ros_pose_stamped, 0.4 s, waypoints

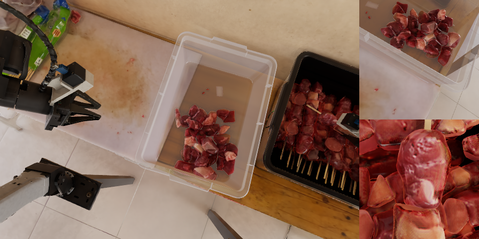R 432 -388 135, 35 35 -87, 94 -16 31, 30. L 210 221 249, 25 -74 -63, -82 -51 27, 27. Camera 148 -7 742, 23 9 -97, 38 -93 0
right_pose: {position: {x: 0.4322, y: -0.3876, z: 0.1350}, orientation: {x: -0.718, y: -0.647, z: -0.256, w: 0.016}}
right_gripper: {position: 0.0301}
left_pose: {position: {x: 0.2102, y: 0.2210, z: 0.2490}, orientation: {x: 0.815, y: -0.388, z: 0.299, w: 0.308}}
left_gripper: {position: 0.0271}

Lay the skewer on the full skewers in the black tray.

right_pose: {position: {x: 0.4345, y: -0.3884, z: 0.1349}, orientation: {x: -0.716, y: -0.648, z: -0.261, w: 0.007}}
right_gripper: {position: 0.0260}
left_pose: {position: {x: 0.2101, y: 0.2213, z: 0.2492}, orientation: {x: 0.815, y: -0.388, z: 0.300, w: 0.308}}
left_gripper: {position: 0.0278}
